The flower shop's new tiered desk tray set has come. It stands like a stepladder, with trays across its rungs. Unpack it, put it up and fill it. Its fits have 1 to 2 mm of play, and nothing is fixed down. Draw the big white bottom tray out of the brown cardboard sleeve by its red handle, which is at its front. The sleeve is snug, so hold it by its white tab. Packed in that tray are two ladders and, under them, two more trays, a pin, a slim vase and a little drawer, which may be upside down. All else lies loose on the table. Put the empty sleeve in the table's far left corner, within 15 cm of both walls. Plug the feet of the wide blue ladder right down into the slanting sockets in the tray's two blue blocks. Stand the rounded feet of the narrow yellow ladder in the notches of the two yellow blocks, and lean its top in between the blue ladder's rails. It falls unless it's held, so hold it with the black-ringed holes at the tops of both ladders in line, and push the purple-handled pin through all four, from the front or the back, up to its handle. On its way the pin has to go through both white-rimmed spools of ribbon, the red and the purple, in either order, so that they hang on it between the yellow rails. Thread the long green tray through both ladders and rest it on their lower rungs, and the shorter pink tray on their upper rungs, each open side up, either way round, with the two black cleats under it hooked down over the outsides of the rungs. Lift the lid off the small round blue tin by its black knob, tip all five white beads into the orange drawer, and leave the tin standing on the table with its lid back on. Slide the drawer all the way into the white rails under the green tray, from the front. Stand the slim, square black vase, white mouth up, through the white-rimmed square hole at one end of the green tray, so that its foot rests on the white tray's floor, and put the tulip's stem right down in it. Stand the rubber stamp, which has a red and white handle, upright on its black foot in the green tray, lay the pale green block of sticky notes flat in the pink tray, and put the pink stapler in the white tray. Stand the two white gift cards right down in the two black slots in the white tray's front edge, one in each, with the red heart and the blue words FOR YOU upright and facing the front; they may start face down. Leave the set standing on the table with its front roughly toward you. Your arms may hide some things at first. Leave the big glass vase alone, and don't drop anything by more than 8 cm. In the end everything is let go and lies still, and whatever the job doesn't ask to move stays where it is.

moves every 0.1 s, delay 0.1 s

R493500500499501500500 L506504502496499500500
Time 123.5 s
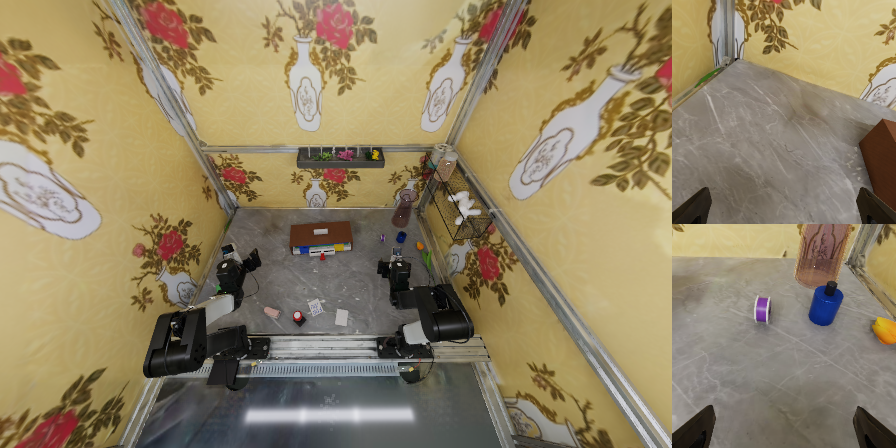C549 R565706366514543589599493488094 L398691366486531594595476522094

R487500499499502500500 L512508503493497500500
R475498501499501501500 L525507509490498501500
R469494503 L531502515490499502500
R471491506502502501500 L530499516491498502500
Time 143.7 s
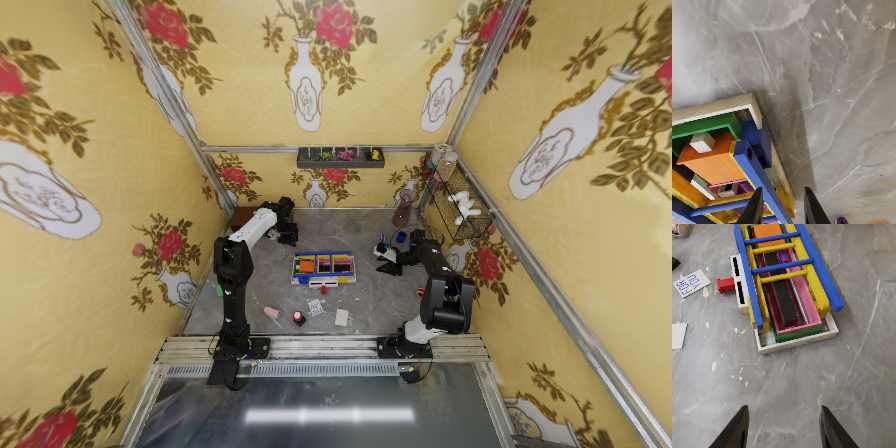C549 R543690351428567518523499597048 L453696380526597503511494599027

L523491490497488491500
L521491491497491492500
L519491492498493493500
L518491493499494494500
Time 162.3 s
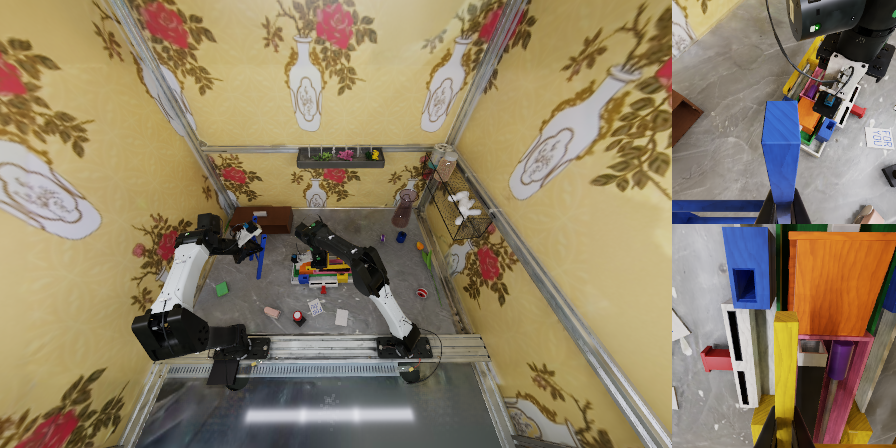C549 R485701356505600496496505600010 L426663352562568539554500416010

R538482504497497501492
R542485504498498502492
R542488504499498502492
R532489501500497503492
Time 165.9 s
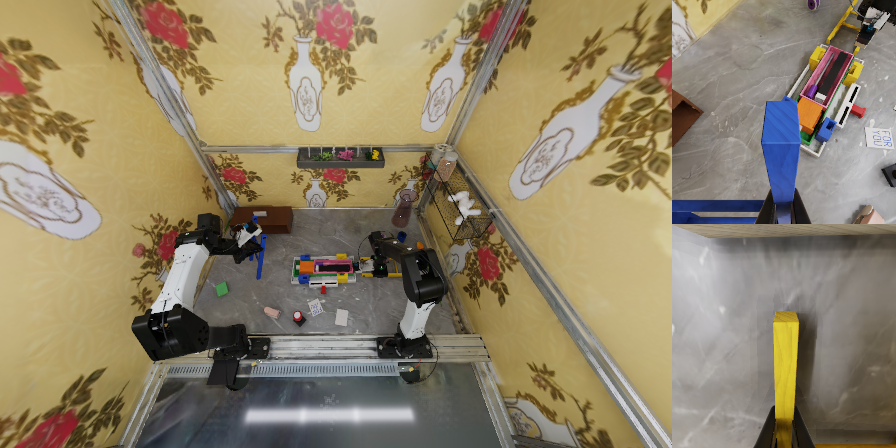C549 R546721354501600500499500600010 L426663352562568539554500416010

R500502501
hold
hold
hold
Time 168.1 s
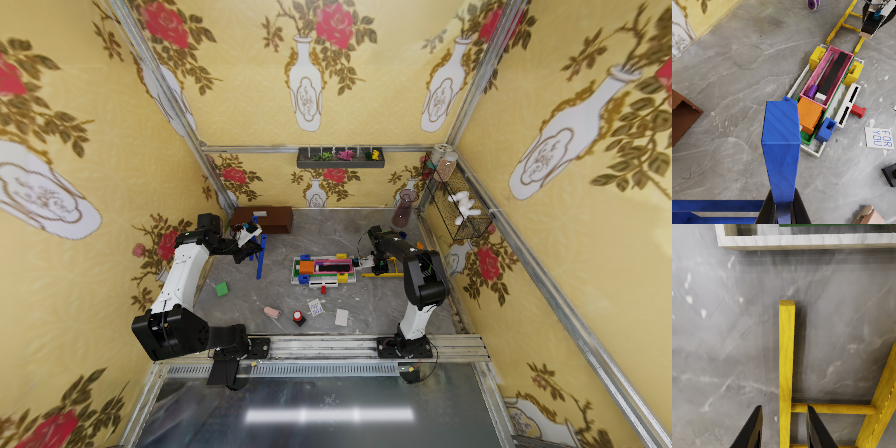C549 R543711355503600499498501600030 L426663352562568539554500416010

R466490500499502497500
R467492498498503496500
R467492497498504495500
R464490499499503495500
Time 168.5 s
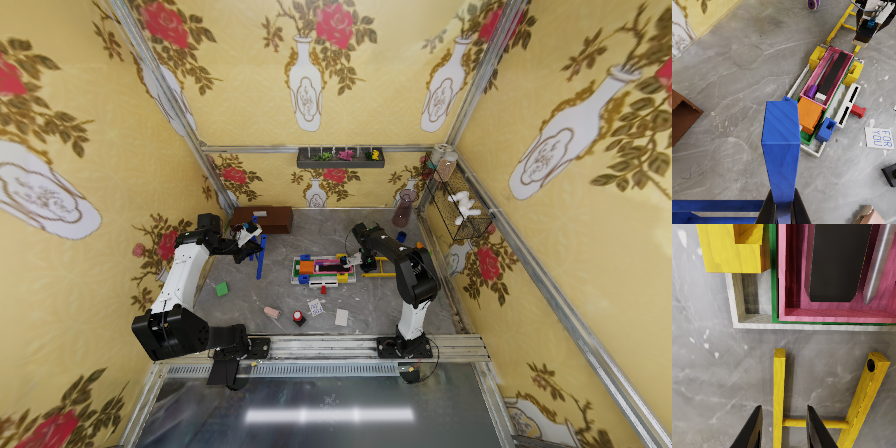C549 R529708357506600499496501600030 L426663352562568539554500416010

R460489499499502495500
R461489498498503495500
R464490498498503494500
R464490497498503494500
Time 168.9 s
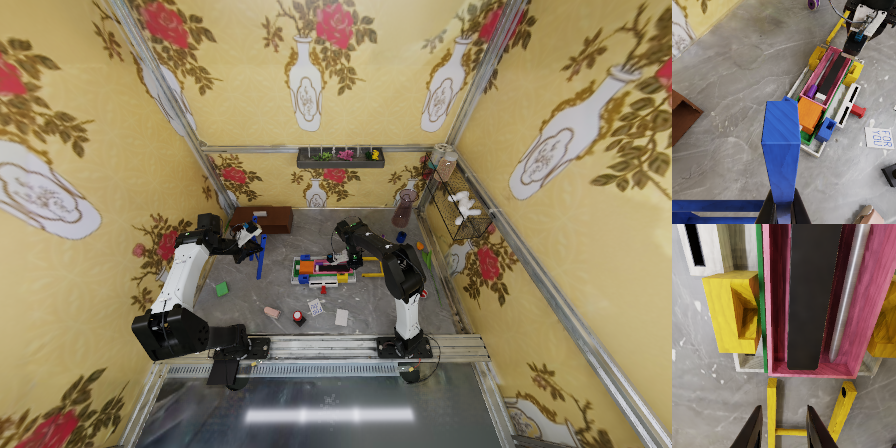C549 R516705358509600499495501600030 L426663352562568539554500416010

R464490496498502494500
R465490496499502494500
R464491497499502494500
R465491497499502495500
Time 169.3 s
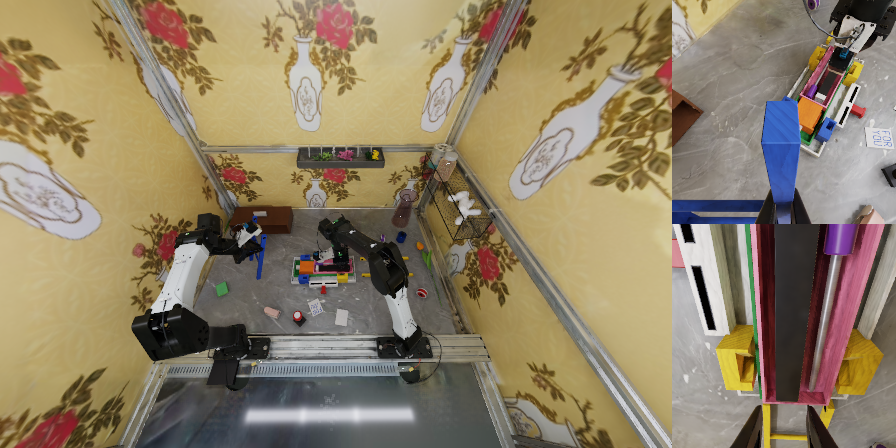C549 R502701360512599500493501600030 L426663352562568539554500416010

R470493497499501495500
R476495497500501496500
R481496498500501497500
R484497499501501498500
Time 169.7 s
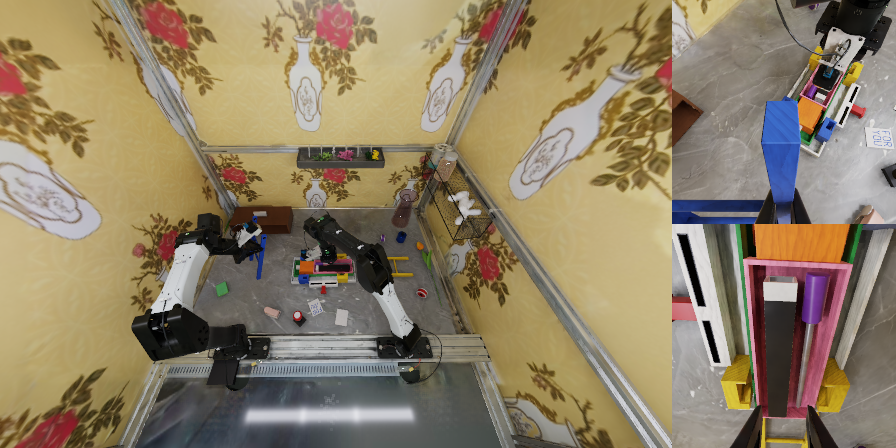C549 R491699361513599502492499600030 L426663352562568539554500416010

R491504498
R497509496
R500512496
R499512497
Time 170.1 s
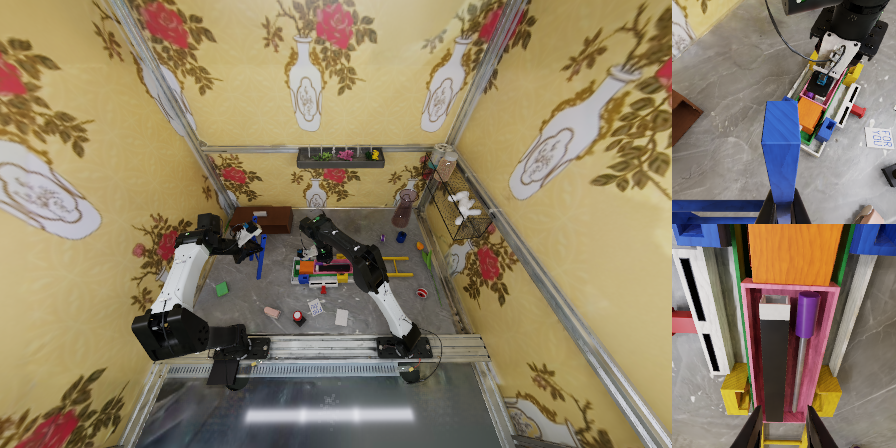C549 R490700361515599501493500600030 L426663352562568539554500416010

R498511498
R497511498501501499500
R498512498
R497511498
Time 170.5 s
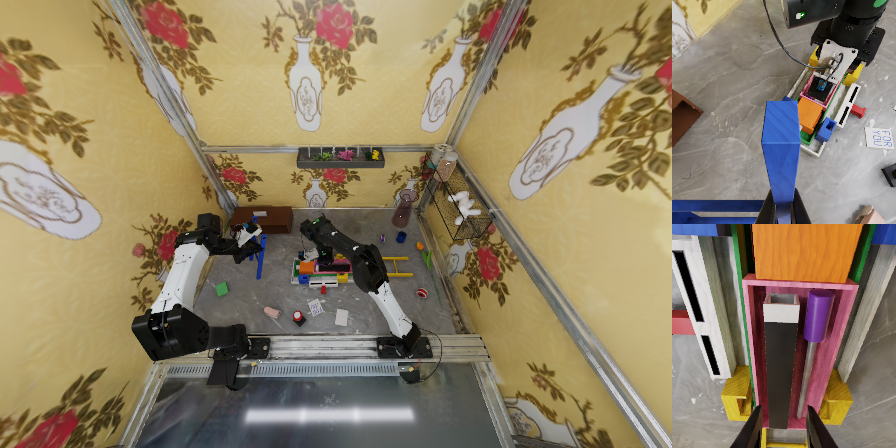C549 R490703361516599500493501600030 L426663352562568539554500416010

R497509498
R496506499
R495501500
R495500500
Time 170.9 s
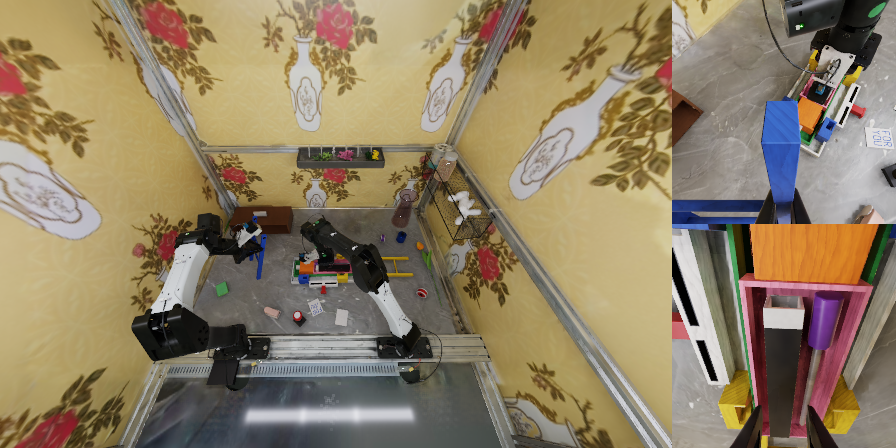C549 R491705361517599500493501600030 L426663352562568539554500416010

R496500499
R496500499
R497499499
R497498499
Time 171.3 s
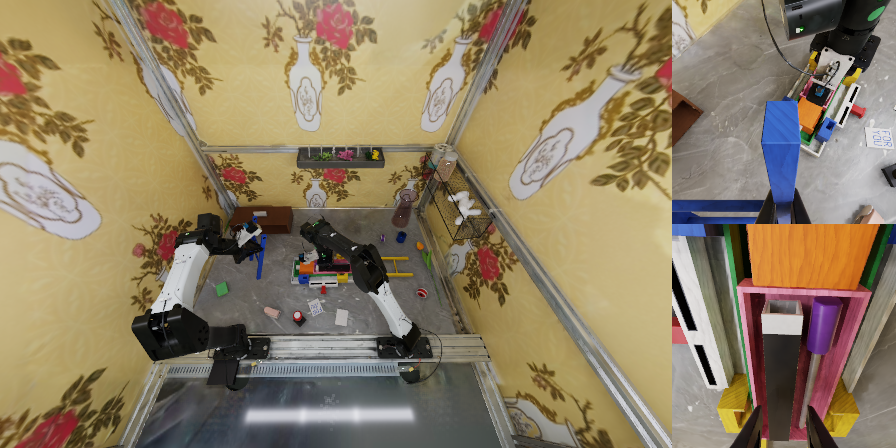C549 R490706360517599500493501600030 L426663352562568539554500416010

R499497500
R500497500
R500496500
R500496501
